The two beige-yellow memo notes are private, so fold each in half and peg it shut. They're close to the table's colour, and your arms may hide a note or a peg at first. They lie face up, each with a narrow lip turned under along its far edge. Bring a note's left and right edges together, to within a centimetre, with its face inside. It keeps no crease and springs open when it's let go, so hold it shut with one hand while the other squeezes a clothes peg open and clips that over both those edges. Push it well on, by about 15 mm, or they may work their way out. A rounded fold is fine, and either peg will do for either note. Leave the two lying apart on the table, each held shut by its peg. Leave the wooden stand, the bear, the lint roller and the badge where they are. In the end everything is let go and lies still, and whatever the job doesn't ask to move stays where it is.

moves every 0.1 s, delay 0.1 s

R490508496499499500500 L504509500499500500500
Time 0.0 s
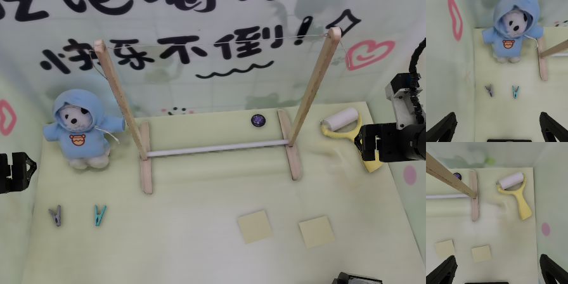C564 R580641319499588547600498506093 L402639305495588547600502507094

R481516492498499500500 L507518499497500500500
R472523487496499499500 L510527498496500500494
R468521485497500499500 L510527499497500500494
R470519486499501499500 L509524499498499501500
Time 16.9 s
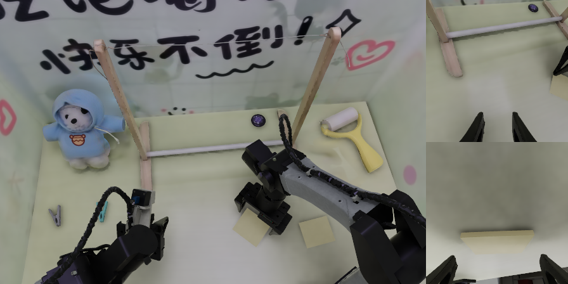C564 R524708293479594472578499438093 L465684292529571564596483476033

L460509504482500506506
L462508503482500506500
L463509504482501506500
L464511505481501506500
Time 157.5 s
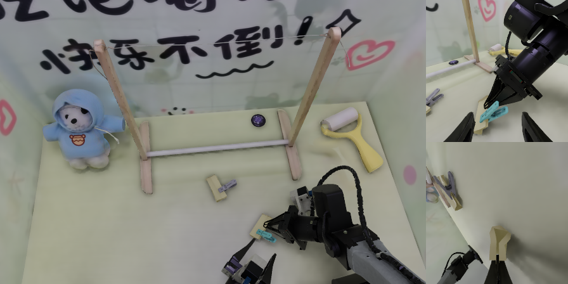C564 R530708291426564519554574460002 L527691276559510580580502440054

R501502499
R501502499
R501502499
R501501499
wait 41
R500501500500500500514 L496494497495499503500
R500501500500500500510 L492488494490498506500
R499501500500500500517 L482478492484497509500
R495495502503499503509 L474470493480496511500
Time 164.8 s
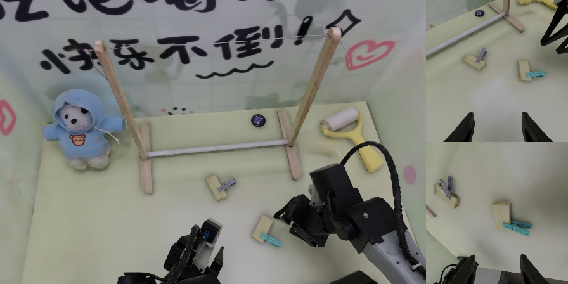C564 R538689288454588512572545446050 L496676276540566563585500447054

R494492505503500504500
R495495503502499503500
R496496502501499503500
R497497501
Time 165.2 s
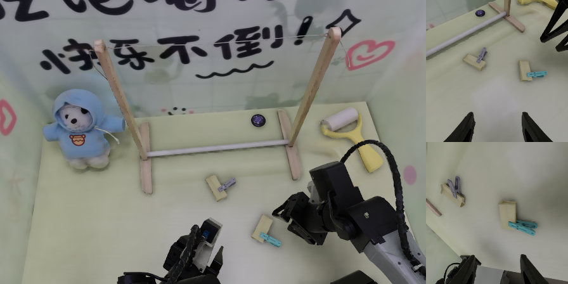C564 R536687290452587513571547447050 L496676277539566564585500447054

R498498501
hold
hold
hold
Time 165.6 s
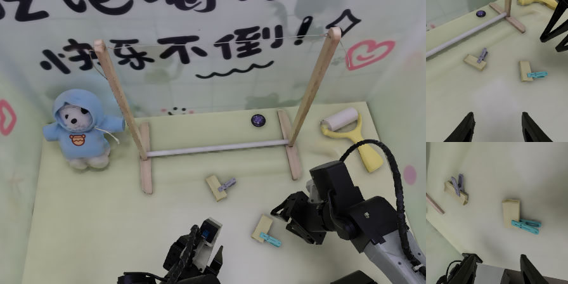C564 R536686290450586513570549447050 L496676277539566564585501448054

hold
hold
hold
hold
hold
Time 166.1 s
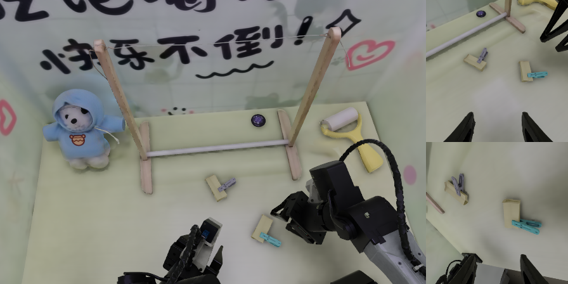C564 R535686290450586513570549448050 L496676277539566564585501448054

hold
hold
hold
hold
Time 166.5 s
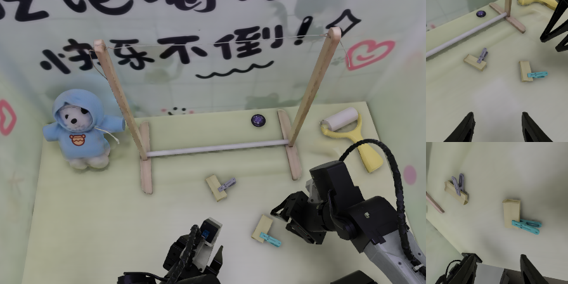C564 R535686290450586513570549448050 L496676277539566564585501448054

hold
hold
hold
hold
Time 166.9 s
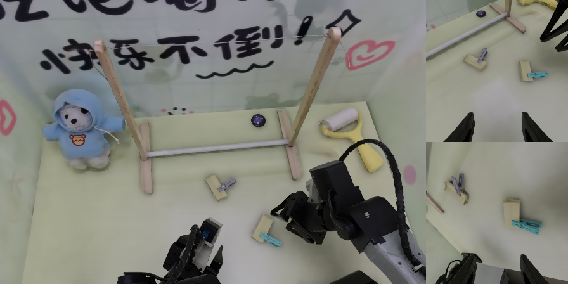C564 R535686290450586513570549448050 L496676277539566564585501448054

hold
hold
hold
hold
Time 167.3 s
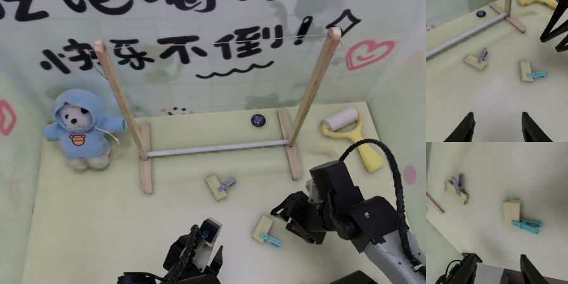C564 R535686290450586513570549448050 L496676277539566564585501448054

hold
hold
hold
hold
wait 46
done
